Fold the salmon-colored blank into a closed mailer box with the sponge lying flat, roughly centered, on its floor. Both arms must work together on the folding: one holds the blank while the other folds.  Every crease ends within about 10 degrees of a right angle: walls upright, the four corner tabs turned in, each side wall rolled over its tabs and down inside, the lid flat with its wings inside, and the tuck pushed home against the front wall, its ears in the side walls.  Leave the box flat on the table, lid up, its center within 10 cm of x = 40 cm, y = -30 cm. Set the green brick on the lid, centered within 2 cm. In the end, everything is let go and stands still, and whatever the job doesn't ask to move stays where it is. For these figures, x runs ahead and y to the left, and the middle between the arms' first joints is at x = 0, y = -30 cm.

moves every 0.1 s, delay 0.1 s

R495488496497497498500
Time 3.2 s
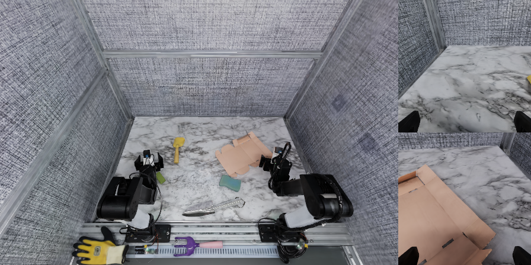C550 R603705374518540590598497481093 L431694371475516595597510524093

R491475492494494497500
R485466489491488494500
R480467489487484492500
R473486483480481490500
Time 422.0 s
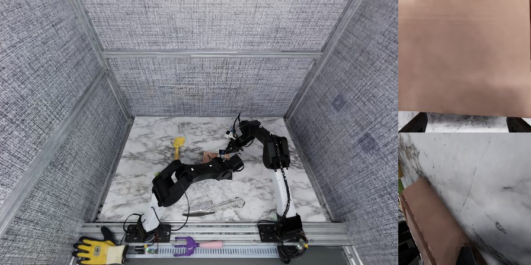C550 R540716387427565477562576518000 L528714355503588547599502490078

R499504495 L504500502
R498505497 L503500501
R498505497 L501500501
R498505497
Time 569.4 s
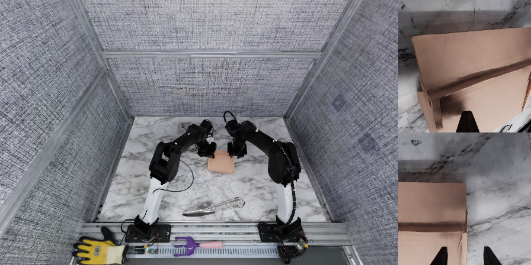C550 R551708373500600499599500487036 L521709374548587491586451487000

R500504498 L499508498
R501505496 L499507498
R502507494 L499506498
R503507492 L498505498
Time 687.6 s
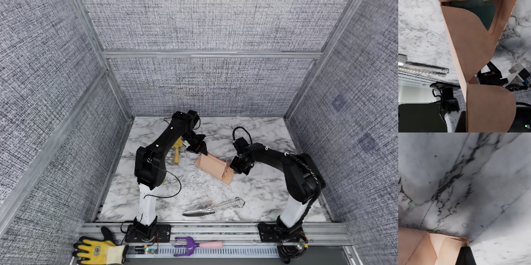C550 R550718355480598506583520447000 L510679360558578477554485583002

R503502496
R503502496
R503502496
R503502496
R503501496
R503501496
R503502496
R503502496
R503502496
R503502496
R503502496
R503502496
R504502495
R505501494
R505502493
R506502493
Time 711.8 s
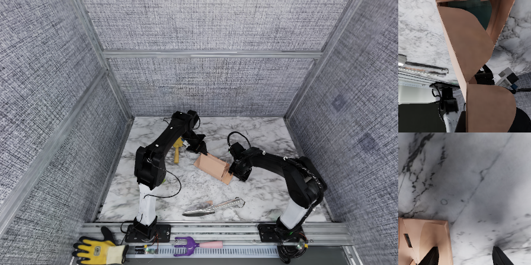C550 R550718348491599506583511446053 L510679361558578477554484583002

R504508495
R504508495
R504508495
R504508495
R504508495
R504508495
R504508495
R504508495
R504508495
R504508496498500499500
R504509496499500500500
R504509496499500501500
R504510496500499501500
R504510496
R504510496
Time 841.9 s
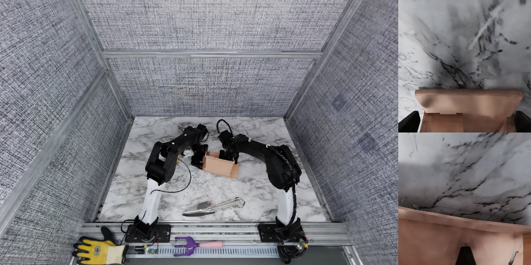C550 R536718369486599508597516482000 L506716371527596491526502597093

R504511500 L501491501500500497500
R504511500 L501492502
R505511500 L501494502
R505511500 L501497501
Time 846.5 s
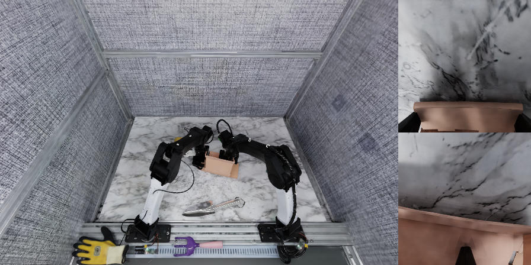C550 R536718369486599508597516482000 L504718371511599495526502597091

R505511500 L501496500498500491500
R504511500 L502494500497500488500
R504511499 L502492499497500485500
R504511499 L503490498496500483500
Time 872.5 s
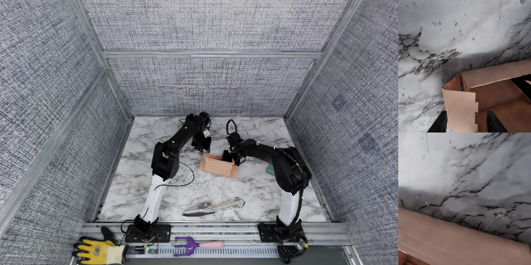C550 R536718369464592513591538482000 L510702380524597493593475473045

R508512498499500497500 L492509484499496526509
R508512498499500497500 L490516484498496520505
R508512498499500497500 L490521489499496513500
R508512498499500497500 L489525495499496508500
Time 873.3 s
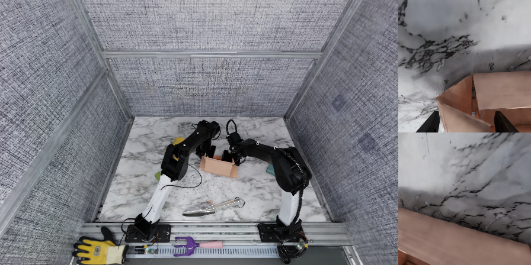C550 R536718369464592513591538482000 L509715374501599489596496472054

R508512498499500497500 L499502504504497499500
R508512498499500497500 L499500504504497499500
R508512498499500497500 L498498502503497500500
R508512498499500497500 L498494501502497500500
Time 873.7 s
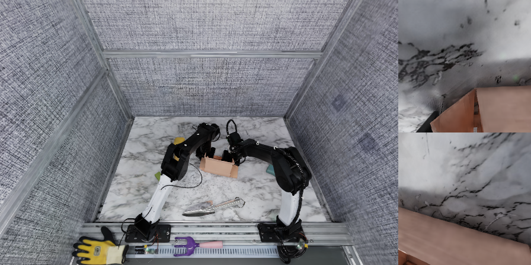C550 R536718369464592513591538482000 L509719374501599489596496472054

R508512498499500497500 L497493499501497500500
R508512498499500497500 L496495497499497501500
R508512498499500497500 L495496495498497501500
R508512498499500497500 L495496495498497501500
R508512498499500497500 L495496496498497502500
R508512498499500497500 L495496497498497501500
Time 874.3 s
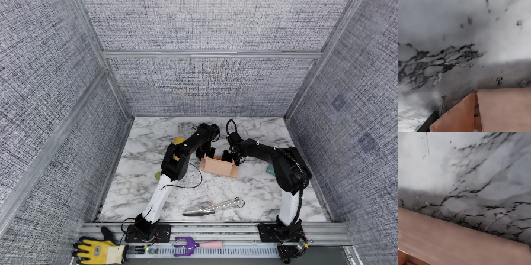C550 R536718369464592513591538482000 L509719374501599489596496473054

R508512498499500497500 L496496497499497501500
R508512498499500497500 L496497497499497501500
R508512498499500497500 L496498497499497501500
R508512498499500497500 L496498497
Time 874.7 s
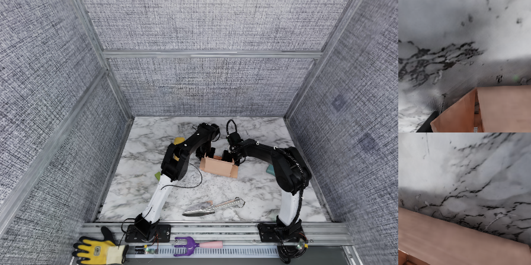C550 R536718369464592513591538482000 L509719374501599489596496473054

R508512498499500497500 L496498498
R508512498499500497500 L496498498
R508512498499499497500 L497497499
R508512498499500497500 L498497500
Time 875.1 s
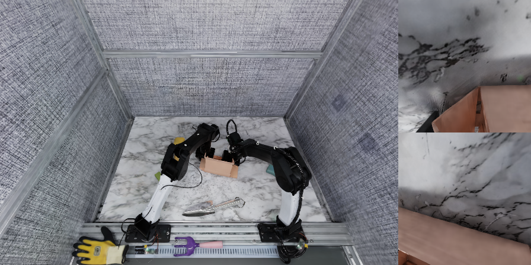C550 R536718369464592513591538482000 L508719373500599487597497475054

R508512498499500497500 L499496501
R508512498499500497500 L499496501
R508512498499500497500 L500496501
R508512498499500497500 L500496501
R508512498499500497500 L501496501
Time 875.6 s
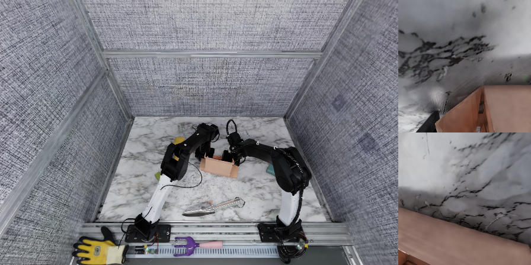C550 R536718369464592513591538482000 L508719373500599487597497475054

R508512498499500497500 L501496501
R508512498499500497500 L501497501
R508512498499500497500
R508512498499500497500
R508512498499500497500
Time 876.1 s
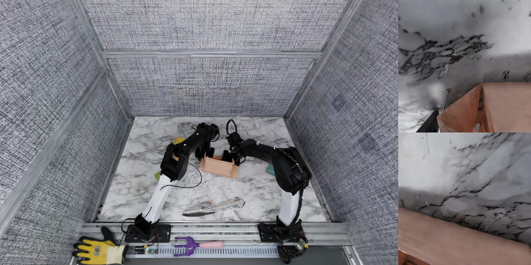C550 R536718369464592513591538482000 L508718373500599487597497475054

R508512498499500497500
R508512498499500497500 L500501498499501501500
R508512498499500497500 L498502496
R508512498499500497500 L497502495498500501500
R508512498499500497500 L496502495
R508512498499500497500 L495502497
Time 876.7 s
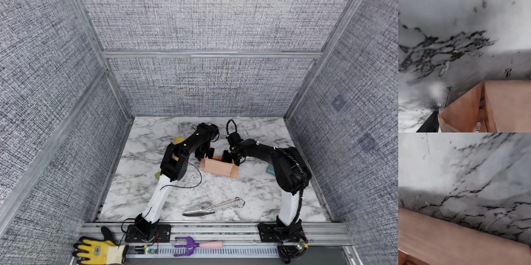C550 R536718369464592513591538482000 L507718372500599487597497475054

R508512498499500497500 L494502498
R508512498499500497500 L493502500
R508512498499500497500 L492502501
R508512498499500497500 L494502502
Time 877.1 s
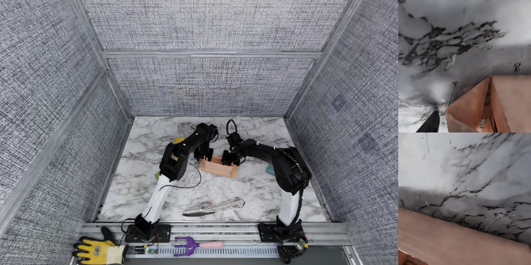C550 R536718369464592513591538482000 L505718372499599485597497476054

R508512498499500497500 L495503503
R508512498499500497500 L497503503
R508512498499500497500 L498503502
R508512498499500497500 L498503502
R508512498499500497500 L498503502
R508512498499500497500 L498503502
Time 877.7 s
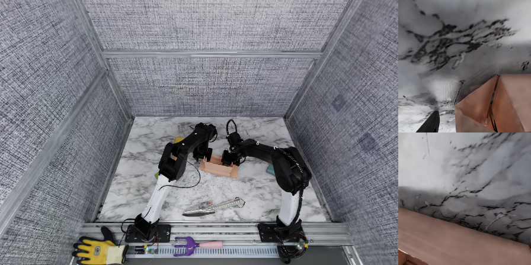C550 R536718369464592513591538482000 L504718372499599485597497477054

R508512498499500497500 L499503502
R508512498499500497500 L500502501
R508512498499500497500
R508512498499500497500
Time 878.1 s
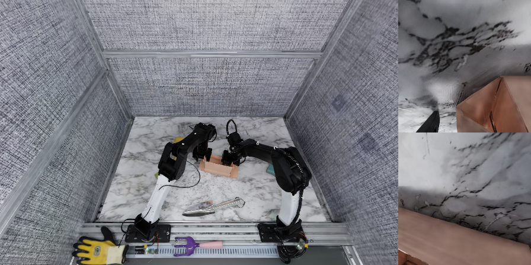C550 R536718369464592513591538482000 L504718372500599486597497476054

R508512498499500497500
R508512498499500497500
R508512498499500497500
R508512498499500497500
R508512498499500497500 L503500501
R508512498499500497500 L506500502500501500500
R508512498499500499500 L508499506501501496500
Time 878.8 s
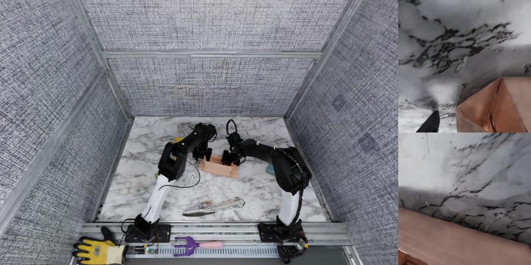C550 R536718369464592513591538482000 L504718373500599486597497476054

R508512498500500501500 L510499508502501493500
R508512498500499502500 L509499508501500487508
R507512498500499503500 L509496509501499481508
R507512498 L507494508501499483505
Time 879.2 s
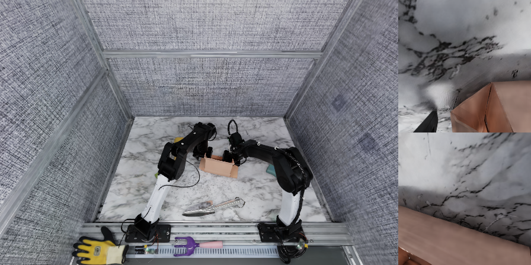C550 R535718369459590513589543483000 L505719374507599486596490476061

R507512498500499501500 L510489508500500480505
R508512498501500501500 L514489505499501476500
R508513498501500502500 L515489501496501473500
R508512498501500502500 L515486501495501471500
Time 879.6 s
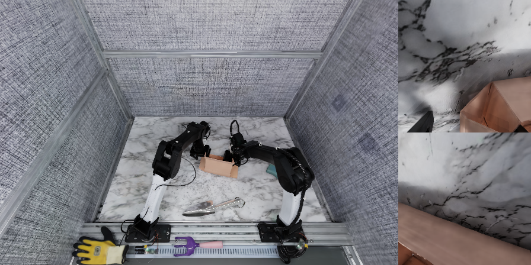C550 R535718369454588514586548483000 L505717375525596484594472478066

R508512498 L517485502495501469500
R508513497 L519484501495502468500
R509513497500500496500 L518486500497502475500
R509513497500500496500 L517488500499502483500
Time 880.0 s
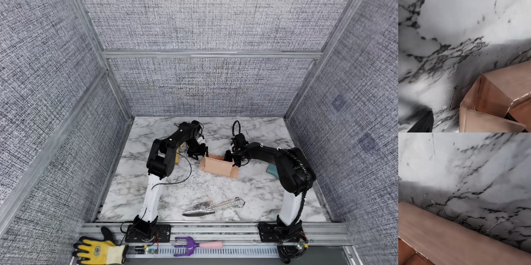C550 R535718369451586515584551483000 L506715375547586479585449483066

R509513497499500496500 L516490499501502489500
R509513497499500495500 L513491499501502492500
R509513497499500495500 L511491499501502493500
R509513497499500495500 L511491500501502494500
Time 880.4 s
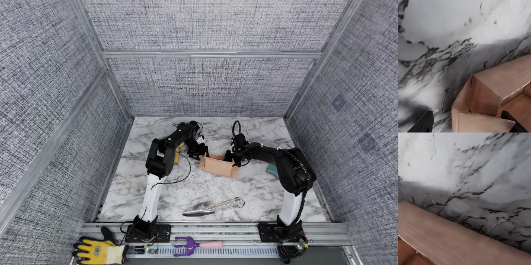C550 R535718369450586515584552484000 L507714375552583478582445483066

R509513497499500495500 L509492500501502495500
R509513497499500495500 L506494501501501497500
R509513497499500495500 L503495502
R509513497499500495500 L502496503
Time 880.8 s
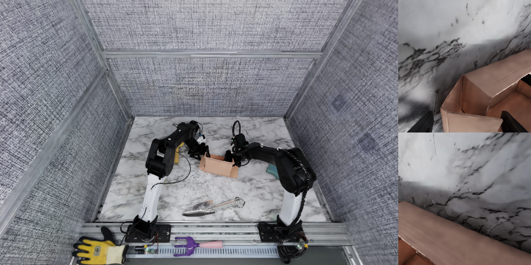C550 R535718369450586515584552484000 L509713375555581478579442482066

R509513497499500495500 L501497503
R509513497499500495500 L501498502
R509513497499500495500
R509513497499500495500
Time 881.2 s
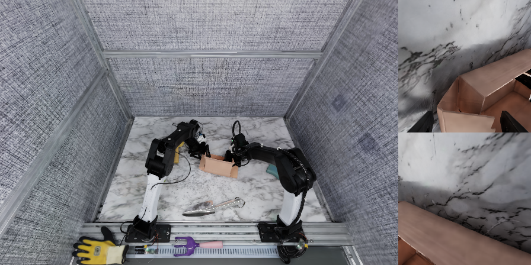C550 R535718369450586515584552484000 L509712376555581479579441482066

R509513497499500495500
R509513497499500495500 L504499499500500498500
R509513497499500495500 L508496499499500496500
R509513497499500495500 L509494498499500497500
R509513497499500495500 L509492498
R509513497499500495500 L509492497499500499492
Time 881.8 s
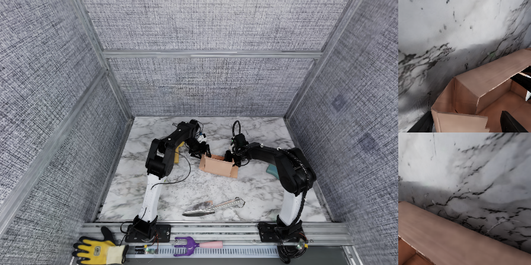C550 R535718369450586515584552484000 L511711376557579479577439481066

R509513497499500495500 L508492496498500499492
R509513497499500495500 L507495495498499502489
R509513497499500495500 L507496495498499504494
R509513497499500495500 L506498494499499506491
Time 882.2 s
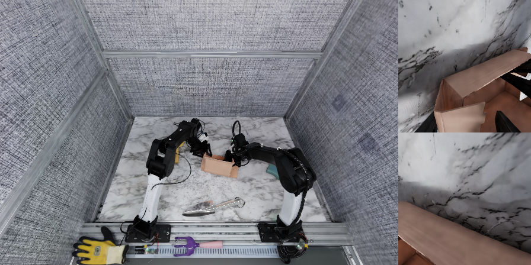C550 R535718369450586515584552484000 L513709376557579479577439479053

R509513497499500495500 L505500495499498507494
R509513497499500495500 L503503495499498509492
R509513497499500495500 L501504497500498510495
R509513497499500495500 L500504497500498510494
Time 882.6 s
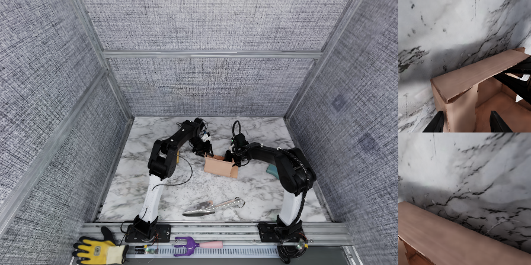C550 R535718369450586515584552484000 L515708375554582480579443478043

R509513497499500495500 L499507497500498510500
R509513497499500495500 L498508498499498509500
R509513497499500495500 L496508498499498507500
R509513497499500495500 L495509499498497506500
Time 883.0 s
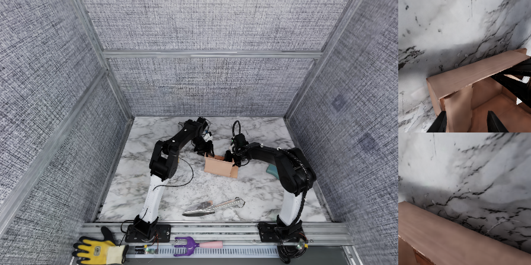C550 R535718369450585515584552484000 L517707375550585481581447476040

R509513497499500495500 L494510498498497506500
R509513497499500495500 L494510498497497505500
R509513497499500495500 L495510498498498504500
R509513497499500495500 L496509497498499503500
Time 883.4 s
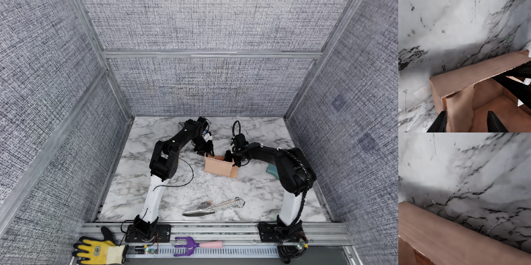C550 R535718369450585515584552484000 L516707375548586482583449478040

R509513497499500495500 L497508497498500502500
R509513497499500495500 L499506497
R509513497499500495500 L500505498
R509513497499500495500 L500505498
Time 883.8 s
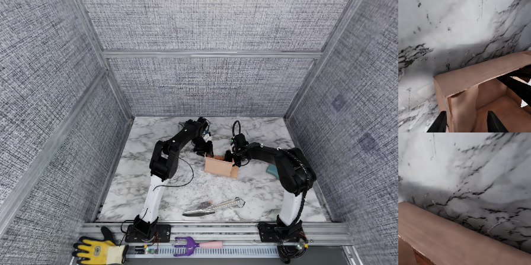C550 R535718369450585515584552484000 L515708375547586482584450479040

R509513497499500495500 L500505498
R509513497499500495500 L500504499
R509513497499500495500 L500503499
R509513497499500495500 L501503500
R509513497499500495500 L501503500
R509513497499500495500 L501503500
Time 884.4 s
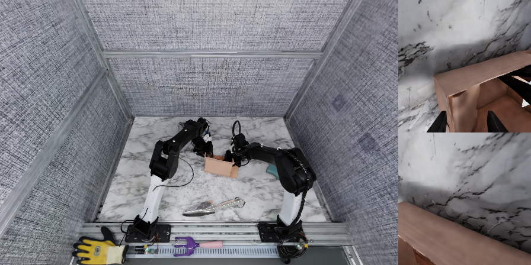C550 R535718369450585515584552484000 L515709374546587481584450479040

R509513497499500495500
R509513497499500495500
R509513497499500495500
R509513497499500495500 L501498501
R509513497499500495500
R509513497499500495500
R509513497499500495500
R509513497499500495500
R509513497499500495500
R509513497499500495500 L499502501501500504495
R509513497499500495500 L498506501502500508495
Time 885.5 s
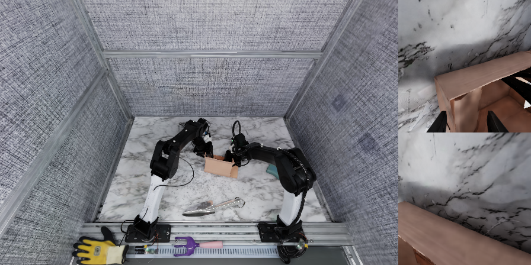C550 R535718369450585515584552484000 L515709374546587481584450479038

R509513497499500495500 L497510501503500512495
R509513497499500495500 L496512501504499515500
R509513497499500495500 L495510501503499513500
R509513497499500495500 L494510501503498512500
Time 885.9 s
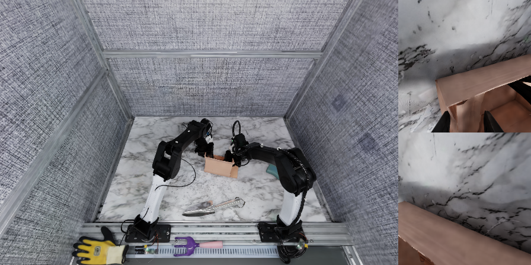C550 R535718369450585515584552484000 L516711374537591483588460476033

R509513497499500495500 L492510502503498512500
R509513497499500495500 L491510503503498512493
R509513497499500495500 L492509504504498513493
R509513497499500495500 L491507504504498513493
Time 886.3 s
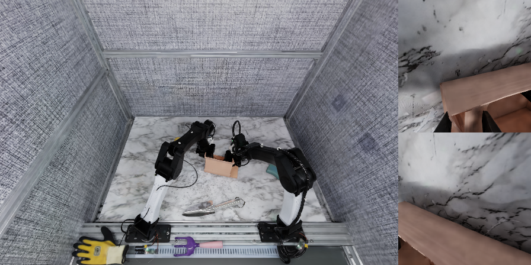C550 R535718369450585515584552484000 L515714374529595485592468476027

R509513497499500495500 L491507503504498513500
R509513497499500495500 L492505503503498510500
R509513497499500495500 L493505502502498507500
R509513497499500495500 L493504502501498505500
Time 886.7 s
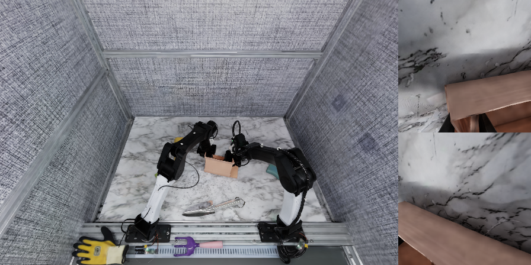C550 R535718369450585515584552484000 L515715374522597488594476475024

R509513497499500495500 L493504502501498505500
R509513497499500495500 L493503502501499504500
R509513497499500495500 L493503502501499504500
R509513497499500495500 L494502502500499503500
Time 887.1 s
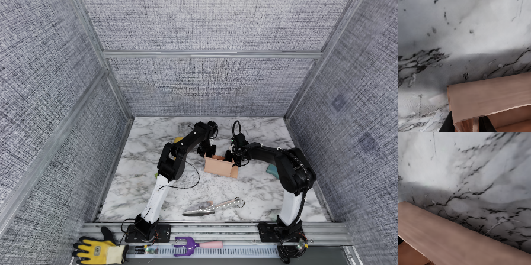C550 R535718369450585515584552484000 L514715375520597488594477475024

R509513497499500495500 L495502501
R509513497499500495500 L497501501
R509513497499500495500 L497501500
R509513497499500495500 L498501500
